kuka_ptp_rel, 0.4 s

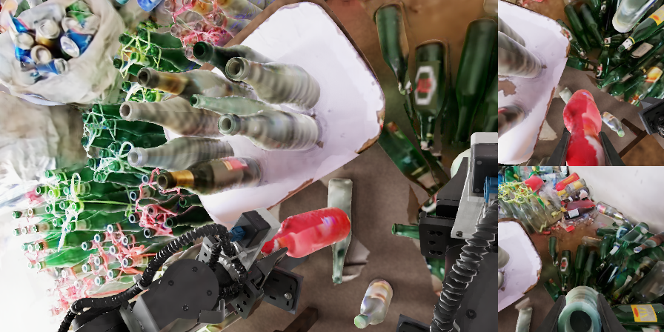R joints 7 65 65 -41 -1 -1, 331 -154 259, 75 12 -65, 16 -99 0, 30. L joints -38 58 70 -75 -1 -12, 172 69 233, 37 -26 -89, -45 -89 8, 28. Camera 346 -132 694, -13 49 -86, 16 -85 -50

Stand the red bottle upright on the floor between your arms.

R: GRIP(24.6)
L: PTP_REL {A1 -1.99, A2 0.24, A3 -9.89, A4 9.49, A5 -0.79, A6 1.46}
L: GRIP(0.0)
